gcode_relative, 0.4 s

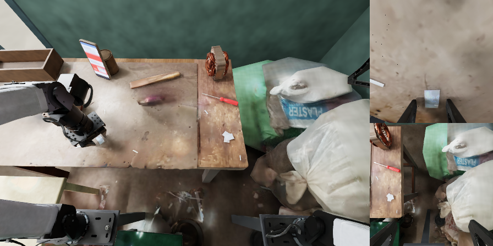R 276 -353 303, 47 0 -88, -1 -100 -1, 95. L 258 315 17, -2 -1 -100, 71 -70 -1, 39. Camera 53 6 543, 46 2 -89, 2 -100 -1

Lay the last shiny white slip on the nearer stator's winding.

T1 G91 G1 X0.0 Y0.0 Z0.0 A0.0 B0.0 C0.0 S94.6
T2 G91 G1 X-0.3 Y0.1 Z-10.5 A0.0 B0.2 C-0.1 S30.6
